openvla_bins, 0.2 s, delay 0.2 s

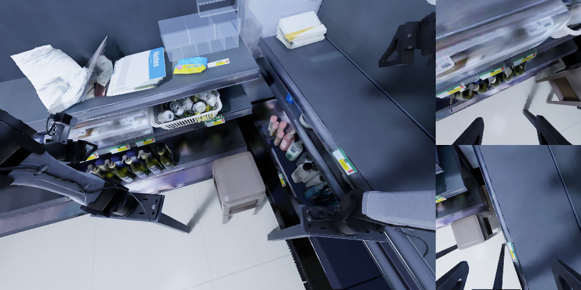R 393 -174 363, 9 2 100, 100 2 -9, 92. L -460 6 621, 16 -14 98, 99 8 -15, 57. Camera 1078, -5 -50 -87

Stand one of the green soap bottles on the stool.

128 128 128 128 128 128 255 120 138 142 134 129 133 155
